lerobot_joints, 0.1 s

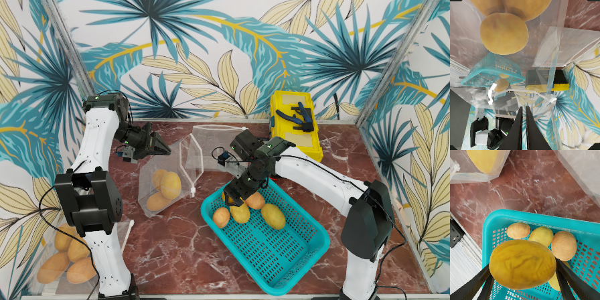R joints 41 110 99 -64 -13 -3, 291 6 149, 2 34 -94, 73 -65 -22, 81. L joints 7 115 117 -91 46 -85, 393 224 234, 8 -72 -69, 100 5 6, 4. Camera -118 68 875, 63 -3 -78, -1 -100 3
{"right_j1.pos": 40.7, "right_j2.pos": 110.3, "right_j3.pos": 98.6, "right_j4.pos": -63.6, "right_j5.pos": -12.9, "right_j6.pos": -3.0, "right_grip.pos": 87, "left_j1.pos": 6.6, "left_j2.pos": 115.1, "left_j3.pos": 116.7, "left_j4.pos": -90.6, "left_j5.pos": 46.4, "left_j6.pos": -85.2, "left_grip.pos": 4}

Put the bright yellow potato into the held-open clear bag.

{"right_j1.pos": 40.2, "right_j2.pos": 107.1, "right_j3.pos": 99.6, "right_j4.pos": -65.3, "right_j5.pos": -13.2, "right_j6.pos": -3.9, "right_grip.pos": 50, "left_j1.pos": 6.6, "left_j2.pos": 115.1, "left_j3.pos": 116.7, "left_j4.pos": -90.6, "left_j5.pos": 46.4, "left_j6.pos": -85.2, "left_grip.pos": 0}
